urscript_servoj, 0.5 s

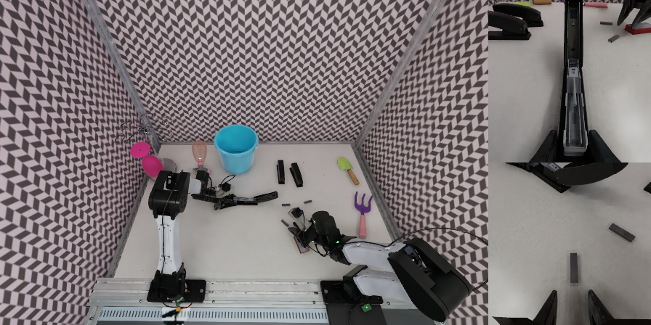R joints 30 72 10 22 -11 -10, 230 -135 32, 53 54 -65, 71 -71 -1, 31. L joints -5 128 66 -16 67 76, 365 115 12, -1 -92 -38, -100 0 2, 31. Camera -120 53 885, 64 2 -77, 1 -100 -2
servoj([0.5175, 1.2630, 0.1675, 0.3770, -0.2006, -0.1728]) # right
rq_move(170) # right
servoj([-0.0865, 2.2286, 1.1596, -0.2824, 1.1677, 1.3271]) # left
rq_move(169) # left

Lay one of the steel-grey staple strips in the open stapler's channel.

servoj([0.5412, 1.4880, 0.2071, 0.5994, -0.1768, -0.1537]) # right
rq_move(173) # right
rq_move(203) # left
